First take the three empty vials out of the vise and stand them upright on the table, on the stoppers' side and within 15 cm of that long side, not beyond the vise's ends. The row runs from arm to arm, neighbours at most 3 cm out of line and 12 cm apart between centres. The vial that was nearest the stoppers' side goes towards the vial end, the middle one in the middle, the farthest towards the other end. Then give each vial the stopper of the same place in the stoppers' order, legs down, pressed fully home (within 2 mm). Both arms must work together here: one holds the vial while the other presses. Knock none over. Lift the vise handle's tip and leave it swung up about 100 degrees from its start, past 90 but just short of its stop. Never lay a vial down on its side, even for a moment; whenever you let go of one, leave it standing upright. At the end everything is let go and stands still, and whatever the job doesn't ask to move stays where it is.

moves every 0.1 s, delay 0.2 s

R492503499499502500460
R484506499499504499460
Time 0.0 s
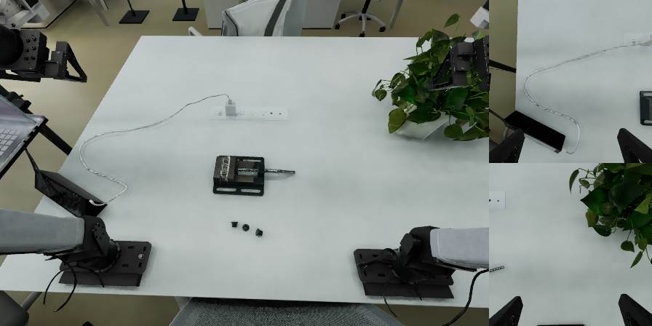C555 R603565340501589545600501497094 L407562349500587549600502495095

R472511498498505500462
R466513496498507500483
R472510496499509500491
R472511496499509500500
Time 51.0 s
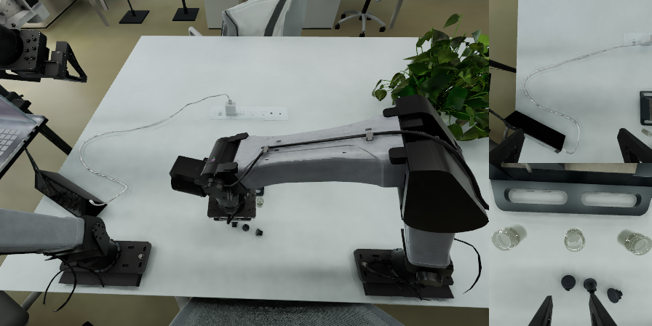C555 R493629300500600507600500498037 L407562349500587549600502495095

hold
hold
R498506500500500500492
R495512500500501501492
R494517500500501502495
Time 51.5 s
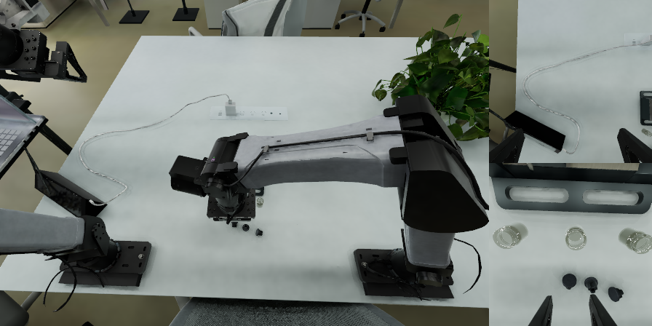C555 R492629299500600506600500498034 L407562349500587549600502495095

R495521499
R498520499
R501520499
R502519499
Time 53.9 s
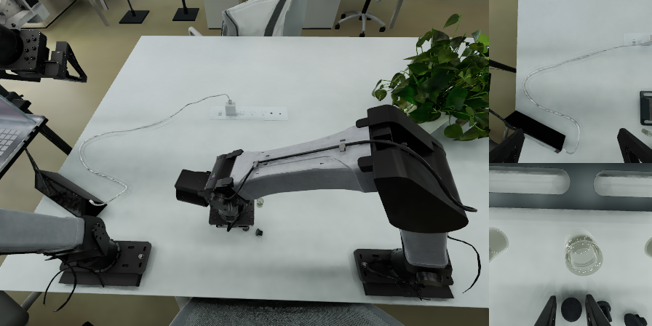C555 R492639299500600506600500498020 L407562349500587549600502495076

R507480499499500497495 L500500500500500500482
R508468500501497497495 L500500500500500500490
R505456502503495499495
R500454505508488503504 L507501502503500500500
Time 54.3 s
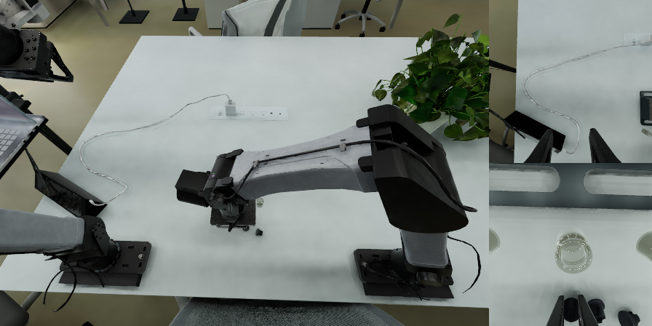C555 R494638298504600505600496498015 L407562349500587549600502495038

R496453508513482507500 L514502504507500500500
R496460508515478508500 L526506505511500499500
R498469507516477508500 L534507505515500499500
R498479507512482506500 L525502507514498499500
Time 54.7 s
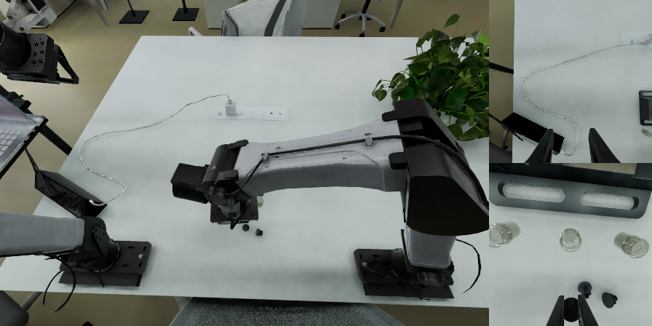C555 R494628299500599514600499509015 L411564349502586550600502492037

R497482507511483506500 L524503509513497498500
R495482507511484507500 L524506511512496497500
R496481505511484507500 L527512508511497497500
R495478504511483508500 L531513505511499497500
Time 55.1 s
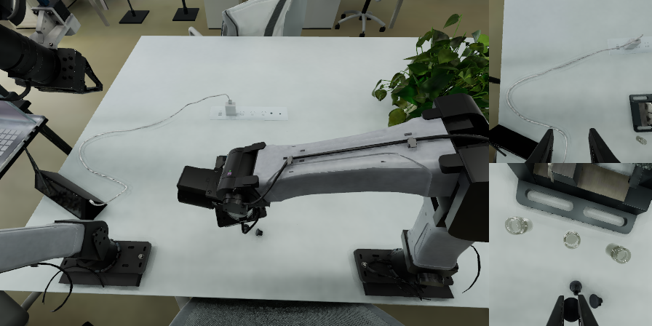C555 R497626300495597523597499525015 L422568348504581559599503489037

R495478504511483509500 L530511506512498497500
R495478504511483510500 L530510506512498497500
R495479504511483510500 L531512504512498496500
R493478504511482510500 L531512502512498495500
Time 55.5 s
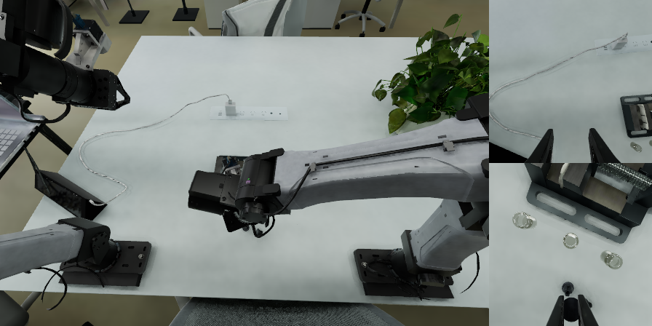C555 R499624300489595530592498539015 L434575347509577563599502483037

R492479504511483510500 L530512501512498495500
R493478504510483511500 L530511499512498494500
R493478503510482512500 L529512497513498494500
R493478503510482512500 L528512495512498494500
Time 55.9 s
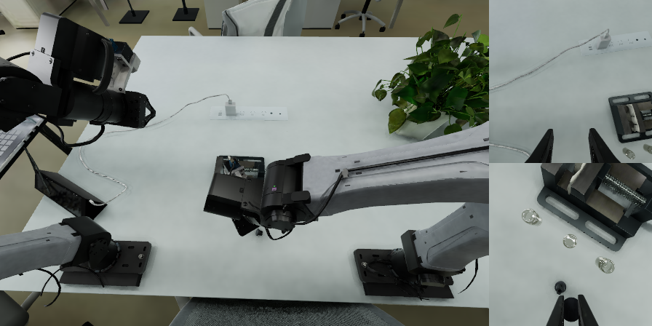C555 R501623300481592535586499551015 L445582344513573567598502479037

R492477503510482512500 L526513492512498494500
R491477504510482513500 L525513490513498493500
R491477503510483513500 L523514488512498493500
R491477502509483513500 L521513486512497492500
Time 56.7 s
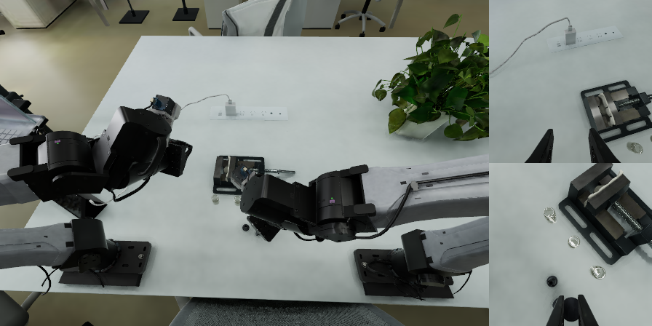C555 R506619300459583538565498576015 L464599329526561575594502467037

R490476499506481516500 L514517479510497491500
R490476498506480516500 L514517479509497492500
R490476498506480516500 L514518479509497492500
R491476497506479516500 L514518479509497491500
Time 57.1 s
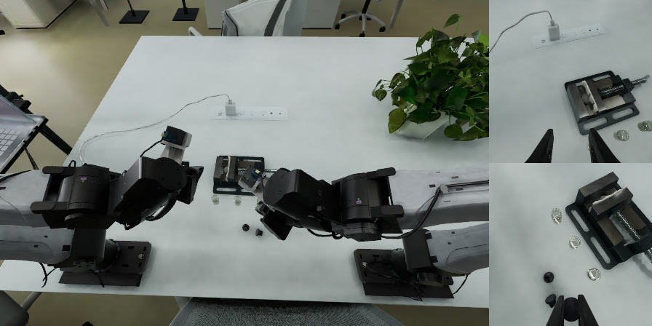C555 R509618300447578535553498585015 L471607319532555577592501461037

R488476497505484514500 L507510489507495491500
R489476496505482515500 L507513491506496491500
R491476495505480516500 L508517492505498491500
R494477496505481516500 L508521490504499494500
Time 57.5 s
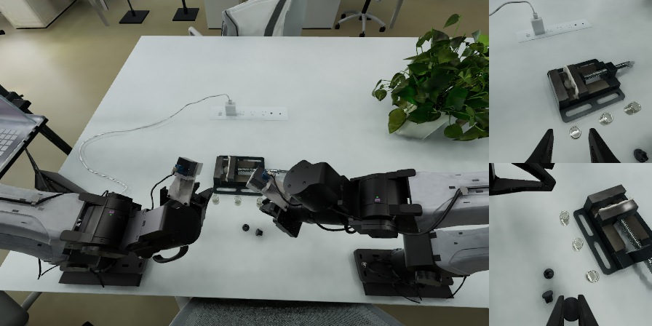C555 R510617300438573529542499591015 L475614312537549579591499459037

R493475494505480517500 L502524493503500498500
R491474493505480517500 L498520498502499499500
R492475493505481517500 L494520500502499501500
R492475493505483515500 L493518500502500502500
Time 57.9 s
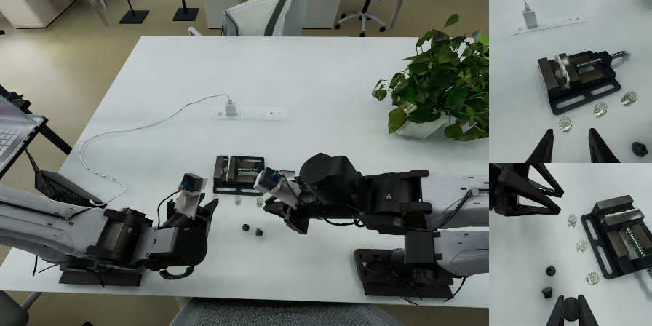C555 R513617300430568522530500596015 L477623308539548578589500455037

R494475493505480517500 L495510501
R496474494505478518500 L497504501
R496476494504481517500 L498500502
R494477493504485514500 L497501502
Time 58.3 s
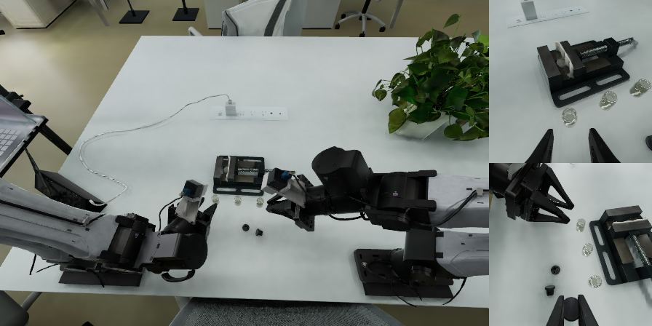C555 R515616300423562513518502598015 L476627308539549578589501455037

R493478495505489512500 L495501502
R496480499504492511500 L495502502
R498483503504494510500 L495502502
R498484503504495509500 L496501502
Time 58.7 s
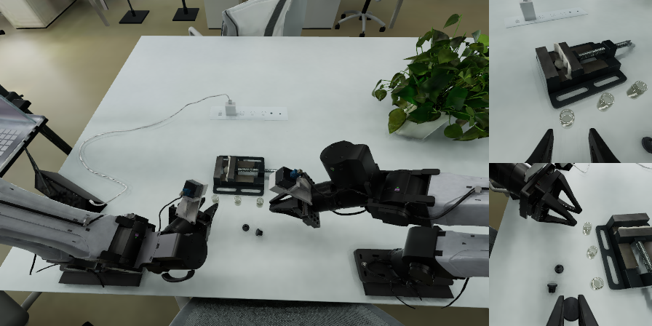C555 R516615300419559507510503599015 L476627308539548578589500455037

R497484501504495509500 L497500502
R495483500504495509500 L499499501
R494482500504495508500
R493481499505495508500
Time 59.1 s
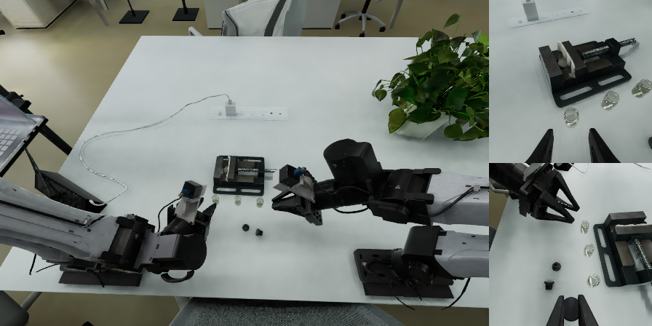C555 R517616301419558506510503599015 L475627308538548579590502456037

R493481500505495508500
R493481500504496508500
R493481500504496508500
R493483500504497507500
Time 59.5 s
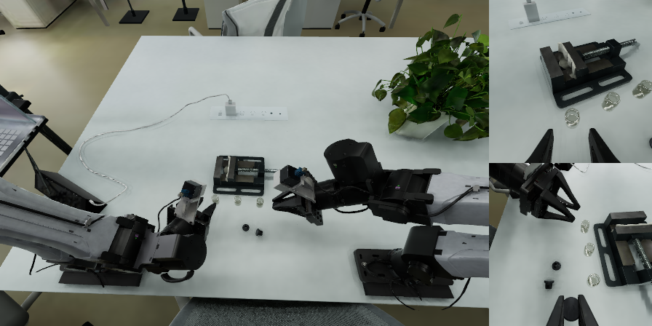C555 R517616301418557506509503600015 L475627308538547579590502456037

R495487500503497506500
R496492501502498503500
R498496501
R499498501
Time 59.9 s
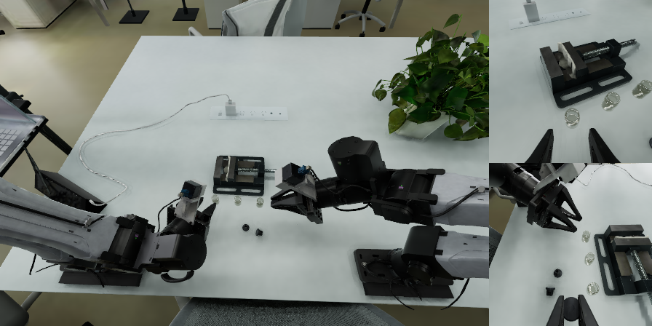C555 R516612301415552505506500600015 L475627308538547579590502456037

R499498501
R499499501
R499498501
hold
hold
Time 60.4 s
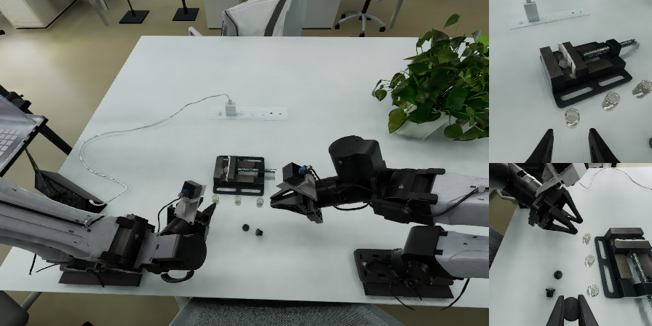C555 R515612301415552505505500600015 L475627308538547579590502456037

hold
R501502500
R501503500
R501503500
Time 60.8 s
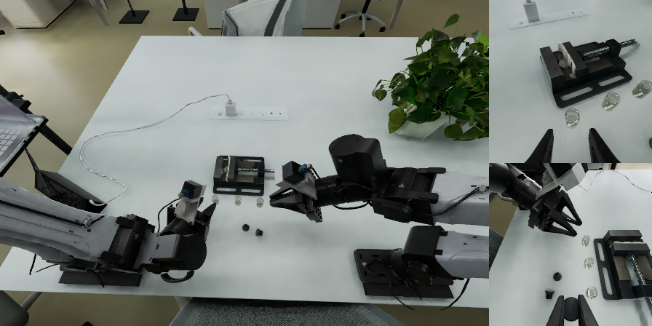C555 R515611301414551505505499600015 L475627308538547579590502456037

R501502500
R501502500
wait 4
L507503503500500498500
L513506505499501496500
L514510508499501495500
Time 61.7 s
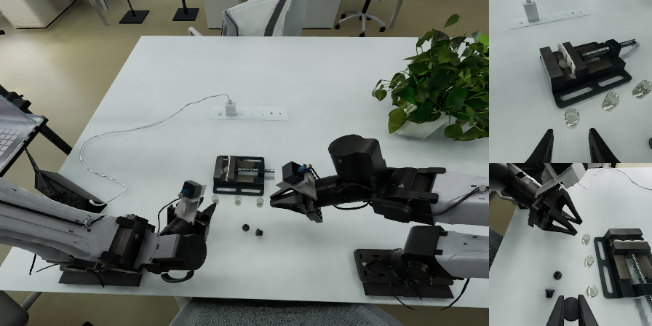C555 R515611301415552505506500600015 L475627308538547579590502456037

L514510509499502495500
L510507506499503496500
L506509504500503498500
L503509504
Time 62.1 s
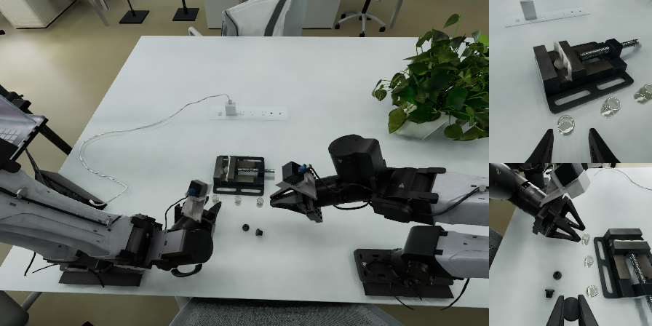C555 R515611301415552505506500600015 L478631311538547580590500457037

L500510504
L498510504499501501500
L498508503
L497510503499501502500
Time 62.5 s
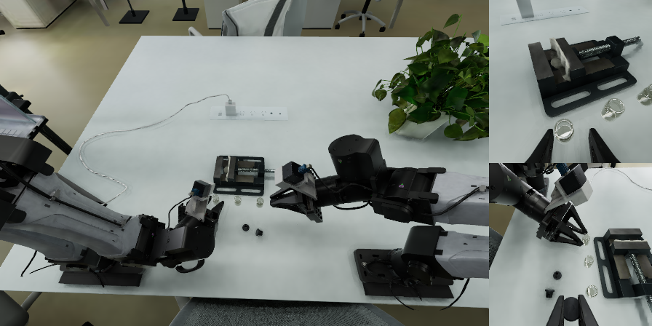C555 R515611301415552505506500600015 L479633312539546580590500456037

L496511503
L495511503499501503500
L495508502
L496505501
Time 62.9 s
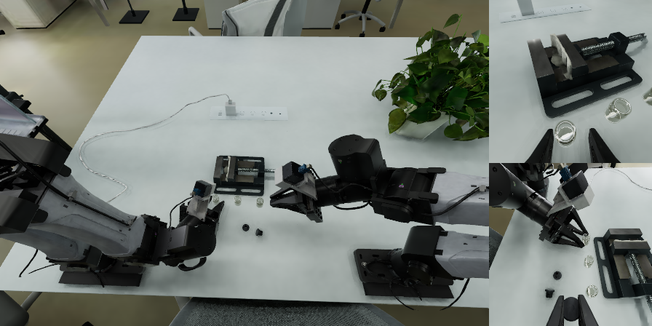C555 R515611301415552505506500600015 L479636313538546580590501457037

L496504500
L496504500
L496505500
L497504501
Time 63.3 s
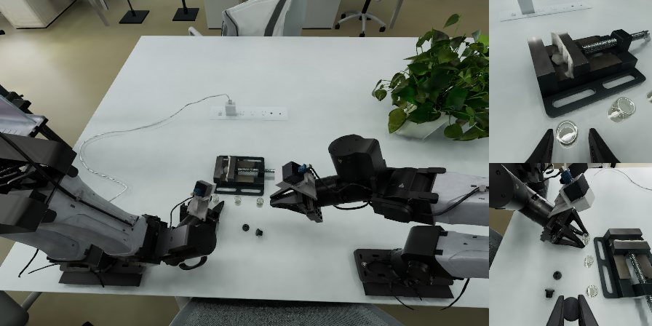C555 R515611301415552505506500600015 L479636313538547580590501457037

L498503500
hold
hold
hold
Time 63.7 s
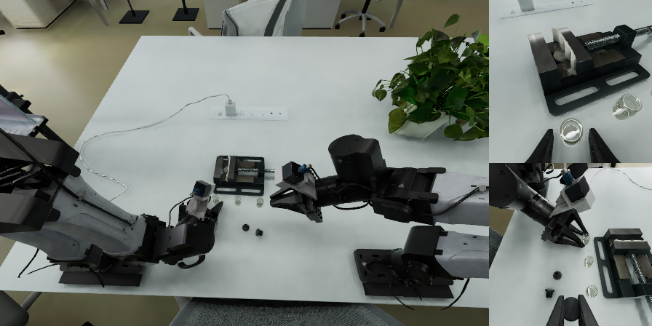C555 R515611301415552505506500600015 L478637314538548579590502456037

hold
L500500500500500500472
L500500500500500500472
L500500500500500500486
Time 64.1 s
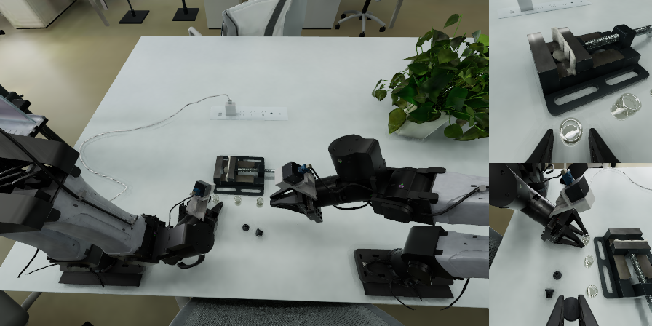C555 R515611301415552505506500600015 L478637313538548579590502456023

L500500500500500500489
L500500500500500500489
L500500500500500500489
L496494500500500502490
L493487500500500505490
L493478499500501506490
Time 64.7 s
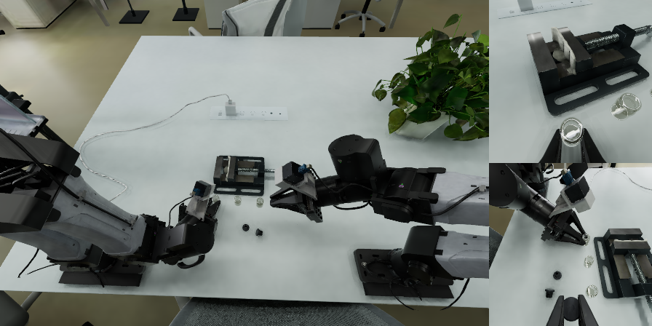C555 R515611301415552505506500600015 L478637313538548579590502456020

L496472498500503506490
L511474492500510503490
L524478487500517500490
L522487488500515500490
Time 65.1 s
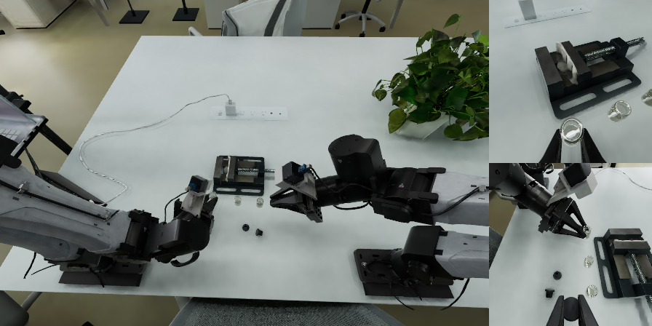C555 R515611301415552505506500600015 L478628313540548578588502453020

L525488485500518498490
L529486483500521496490
R498499498500497503500 L532485480500525495490
R496497496500493505500 L532487478500527495490
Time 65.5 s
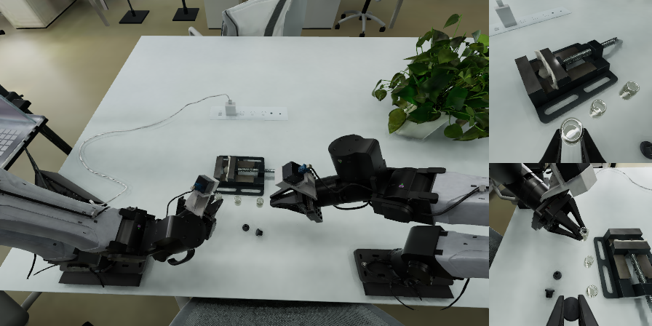C555 R515611301415552505506500600015 L483627310551549570580504440020

R493494493501487510500 L530488477500527496490
R491492490502481513500 L530488477500527495490
R491491488502477516500 L529488476500527496490
R491491486501475517500 L528489476500527496490
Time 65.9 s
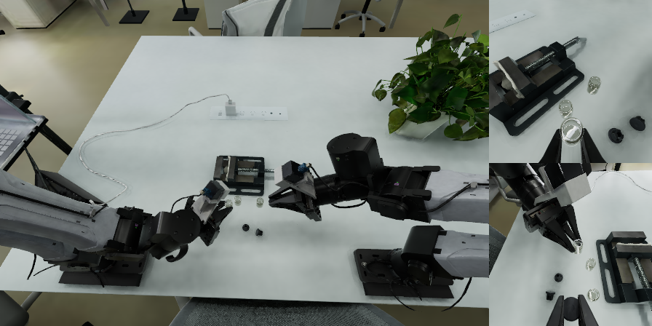C555 R514612301412548499499501600015 L490626304567550555562503422020

R490491486501475518500 L527491476500527497490
R488490486501476518500 L526492477500526497490
R483489490502482515500 L523490483500520496490
R480487495503488513500 L521486489500514495490
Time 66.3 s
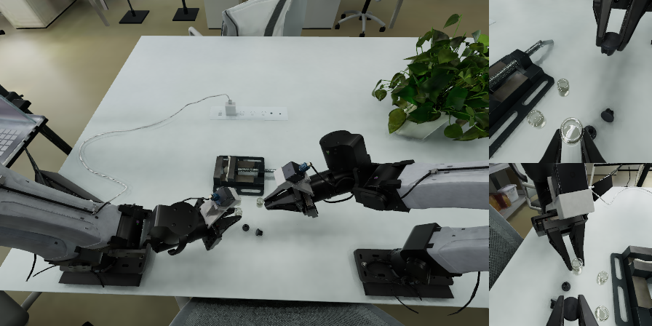C555 R512614299410537479479504598015 L495627299577552537542502409020

R479485499504493511500 L519483494500509494490
R481488497503495508500 L517482497501506494490
R485491495501496505500 L514484499501504494490
R487493495500497503500 L512485499500503494490
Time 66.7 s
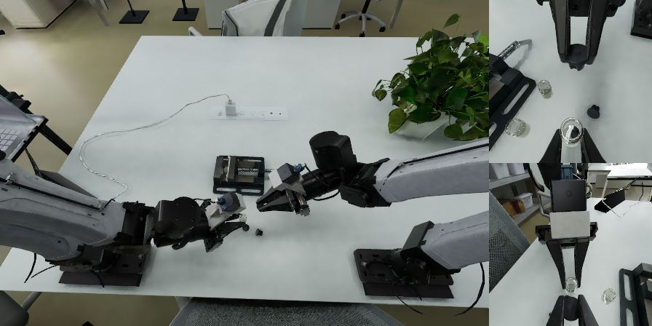C555 R507613298409531473471500596015 L498627296580553529533502406020

R488495496 L512485500500502494490
R489498496499499500500 L512485500500501494490
R489500497 L510486500500501495490
R491499499 L507491500500500496490
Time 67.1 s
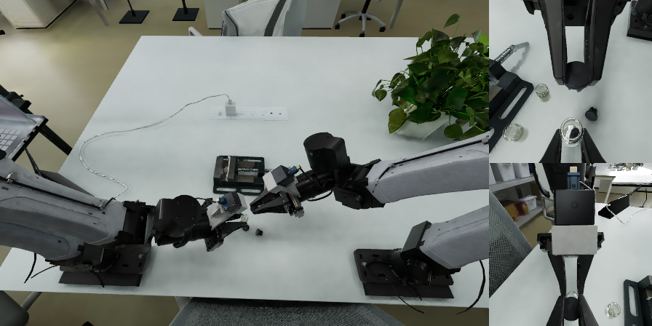C555 R504613296409529470468499595015 L499626296581551528531502405020

R494498500 L503495500
R496497502 L501498500
R496497501
R496497501
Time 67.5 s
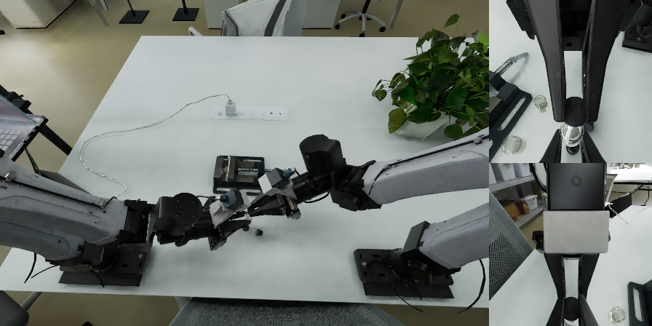C555 R503614296409530470469500595015 L501624296583548527531501405020

R496497501
R497497501
R498498500
hold
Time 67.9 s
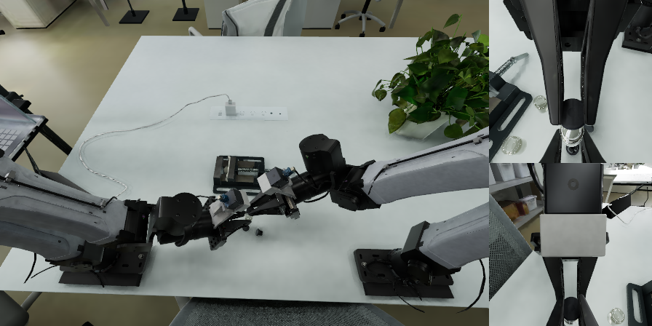C555 R502613296409529470469500595015 L501624296583548527531501405020

hold
hold
hold
R499502500
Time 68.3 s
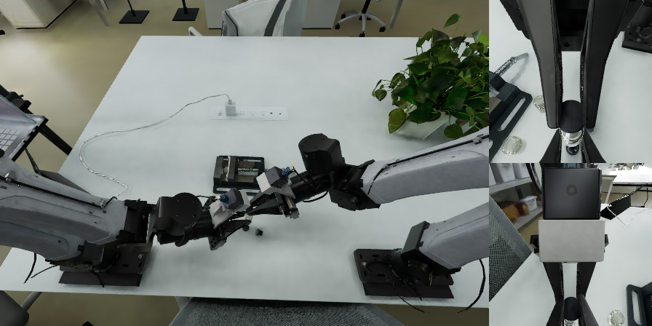C555 R501613296409529470469500595015 L501624296583548527531501405020

R498504501501500501500
R499507500
R499508499500500500500
R500507497
R502506497
R503505498
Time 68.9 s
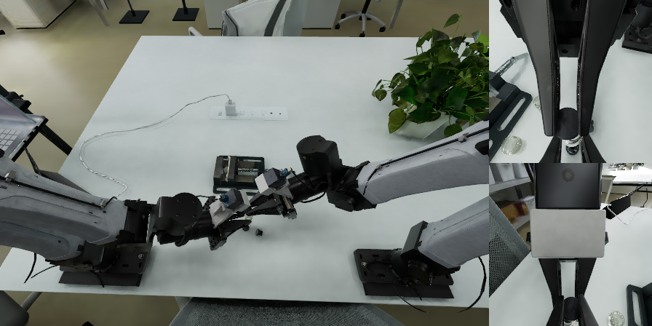C555 R500614296409529470469499595015 L501624296583548527531500405020

R503504498
R504505498
R504505498
R504505497
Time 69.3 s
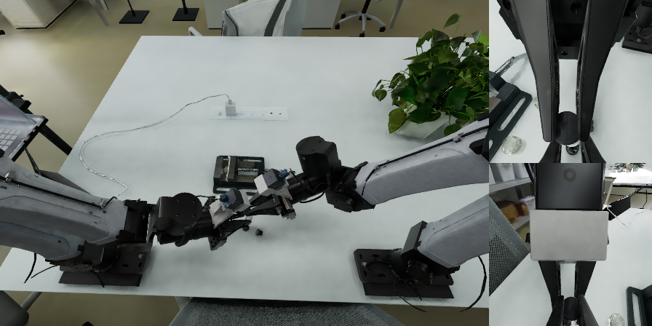C555 R500614296409528470469499595015 L501624296583548527531500405020

R504506498
R503505498
R502503499
hold
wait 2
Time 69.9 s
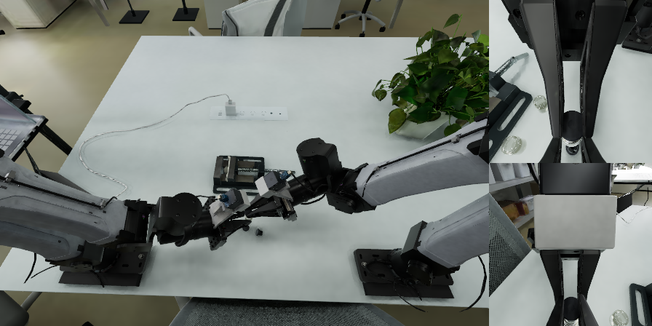C555 R501616296409529470469500595015 L501624296583548527531500405020

hold
R500502501
R499504501501500501500
R500507501
R500508500500500500500
R500507500
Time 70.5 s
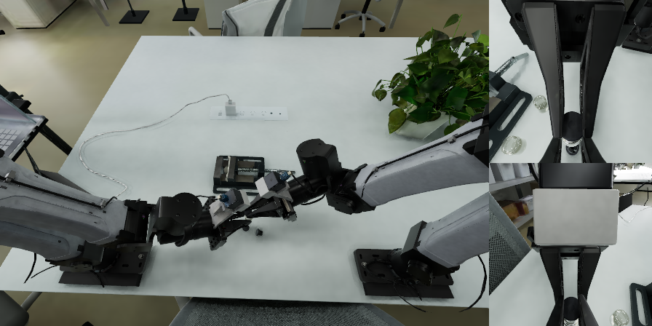C555 R501617296409529470469500595015 L501624296583548527531500405020

R500503500
R500503500
R501503500
R501503499
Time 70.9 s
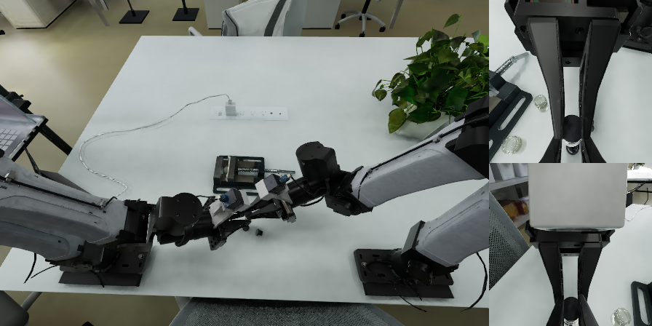C555 R501618296409529470469499595015 L501624296583548527531500405020

R501503499
R501503499
R501503499
R501503499
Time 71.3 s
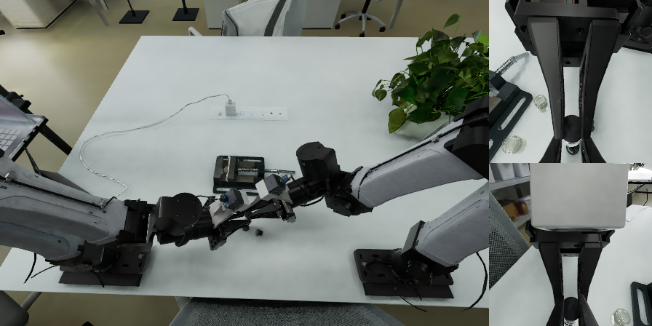C555 R501618296409528470469499595015 L501624296583549528531501405020

R501502499
R501502499
R501502499
R501502499
R501502499
R501502499
R501502499
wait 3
R500501500499500499515
R500501500499500499515
R500501500499500499510
R499497501
R498496502
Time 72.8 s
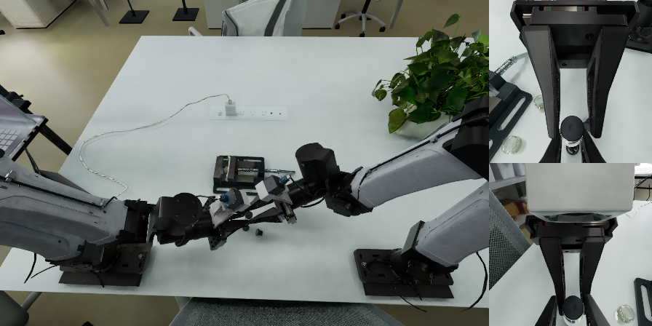C555 R502620295410530470469502595029 L501624296583548527531500405020

R498496502
R498489501
R498482501
R498482501
R497483503502500503500
R496486503502500503500 L499502501
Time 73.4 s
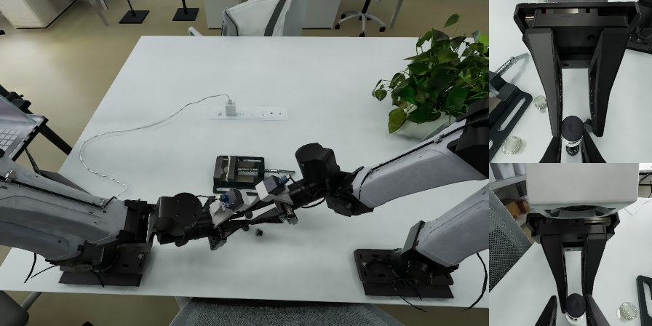C555 R502619295410531469469503595029 L501623296583548527531500405020

R496489503502500503500 L498502501
R496488503502500503500 L499502500
R496488504502500503500 L499502500
R496489503503500503500
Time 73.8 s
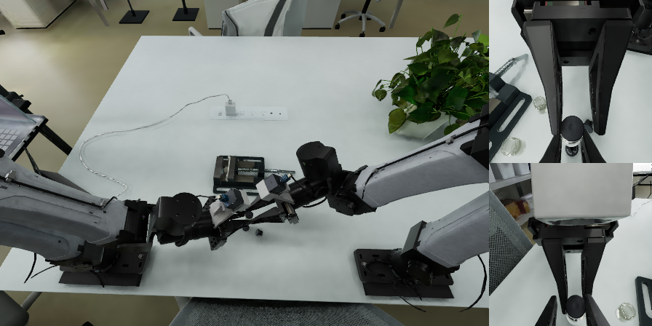C555 R502618295410531470469503595029 L501623296584548527531500405020

R496491502502500503500 L499502500
R498496501 L499502500
R499498501
R499498501
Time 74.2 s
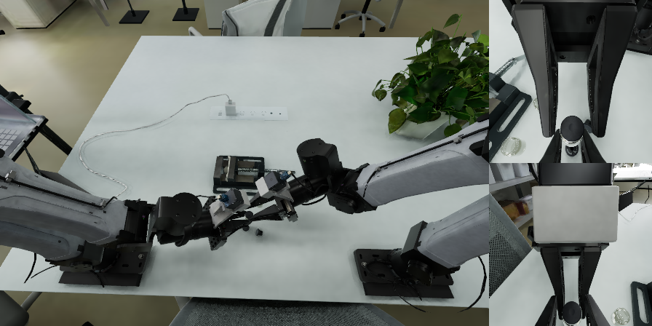C555 R501616295409530470469501595029 L501623296584548527531500405020

L499502500
hold
hold
hold
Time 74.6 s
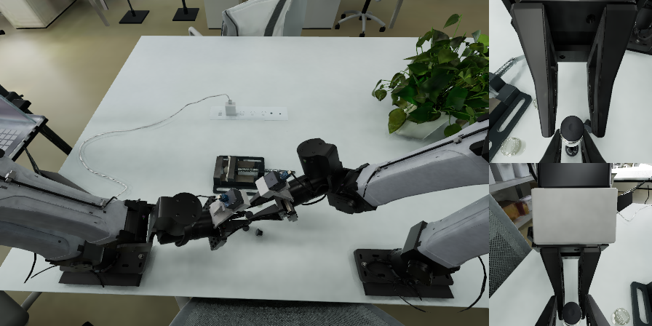C555 R501616296409529470469501595029 L501623296584548527531500405020

hold
hold
hold
R500501500500500500471
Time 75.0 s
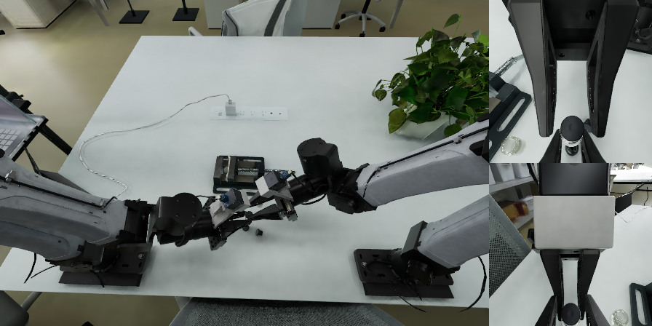C555 R501615296409529470469500595029 L501623296583548527531500405020

R500501500500500500471
R500501500500500500489
hold
hold
